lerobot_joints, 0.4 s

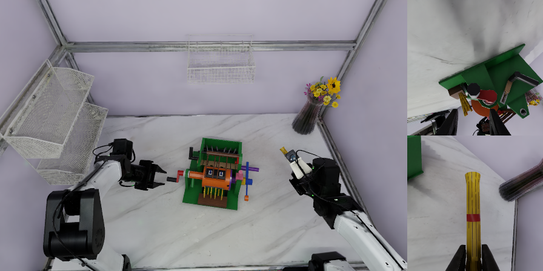R joints 5 54 32 -11 4 -33, 317 -287 164, 83 -1 -56, 33 -80 50, 16. L joints 2 92 57 -37 41 -75, 327 201 101, 24 -66 -71, 88 -17 45, 37. Camera -116 60 878, 64 -2 -77, -2 -100 0
{"right_j1.pos": 4.8, "right_j2.pos": 54.1, "right_j3.pos": 31.8, "right_j4.pos": -11.0, "right_j5.pos": 4.2, "right_j6.pos": -33.4, "right_grip.pos": 17, "left_j1.pos": 2.0, "left_j2.pos": 92.1, "left_j3.pos": 56.8, "left_j4.pos": -37.3, "left_j5.pos": 41.2, "left_j6.pos": -75.1, "left_grip.pos": 39}

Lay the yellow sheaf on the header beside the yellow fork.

{"right_j1.pos": 16.4, "right_j2.pos": 40.3, "right_j3.pos": 24.5, "right_j4.pos": -13.2, "right_j5.pos": 4.6, "right_j6.pos": -47.1, "right_grip.pos": 0, "left_j1.pos": 2.0, "left_j2.pos": 92.1, "left_j3.pos": 56.8, "left_j4.pos": -37.3, "left_j5.pos": 41.2, "left_j6.pos": -75.1, "left_grip.pos": 40}
